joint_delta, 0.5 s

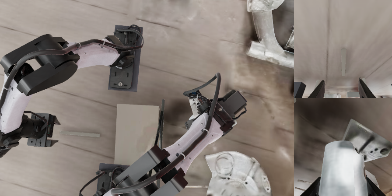R joints 44 115 78 -51 5 -70, 274 19 128, 8 -3 -100, 90 42 6, 64. L joints -134 123 78 -59 -12 44, -200 -28 86, 31 2 -95, -1 100 1, 50. Camera 105 -73 1089, -2 18 -98, 100 9 0

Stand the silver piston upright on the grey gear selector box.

R581687786295743524489 L500500500500500500501
